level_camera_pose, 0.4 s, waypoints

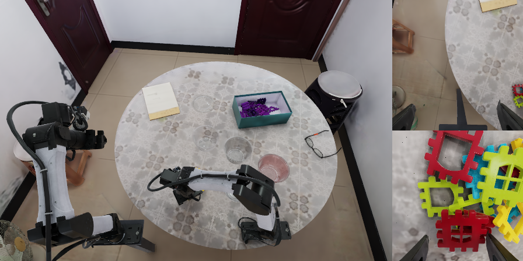R -49 935 282, -1 99 10, 88 -4 47, 65. L -397 661 401, 1 88 47, 100 -3 4, 92. Camera 980, -1 83 56, 100 2 0
R488734321499599510588496547065 L401665350501588547600497504092

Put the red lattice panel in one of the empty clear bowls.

R488735321500599511589495546066
